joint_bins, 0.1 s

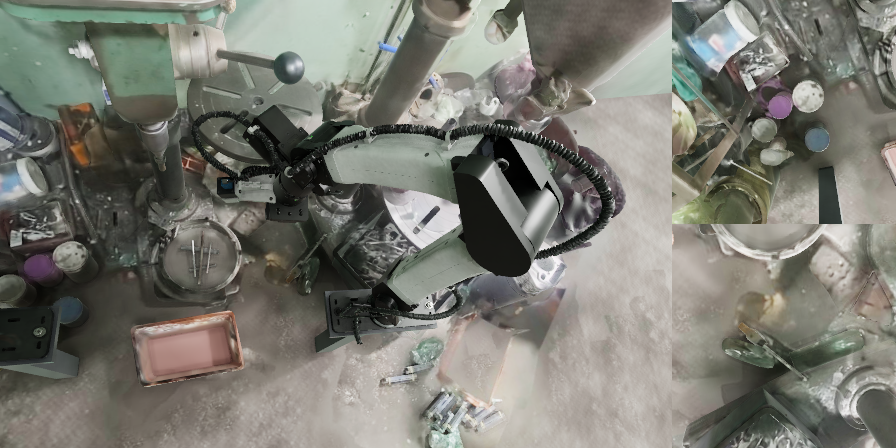R joints 44 87 44 -36 4 -45, 204 -127 430, 18 8 -98, 98 -2 18, 44. L joints -9 71 66 -69 -6 7, 248 289 583, 28 6 -96, -23 -96 -13, 35. Camera -127 -9 1100, 38 -30 -88, -12 -95 27

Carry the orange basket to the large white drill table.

134 136 123 138 128 119 119 125 128 123 131 127 127 92
